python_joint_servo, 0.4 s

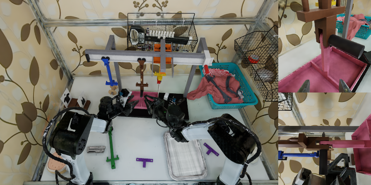R joints 41 106 45 61 1 89, 386 23 200, 77 64 1, 0 1 -100, 33. L joints -15 105 41 53 34 7, 420 88 154, 63 -76 -16, -77 -64 -2, 39. Camera -115 49 881, 62 2 -78, 0 -100 -2
right.servo_j([0.713, 1.846, 0.784, 1.067, 0.025, 1.557])
right.gripper.move(0.033)
left.servo_j([-0.265, 1.836, 0.710, 0.923, 0.591, 0.128])
left.gripper.move(0.039)

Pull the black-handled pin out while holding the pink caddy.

right.servo_j([0.722, 1.920, 0.918, 0.994, 0.044, 1.540])
right.gripper.move(0.032)
left.servo_j([-0.319, 1.921, 0.796, 0.920, 0.518, 0.089])
left.gripper.move(0.038)
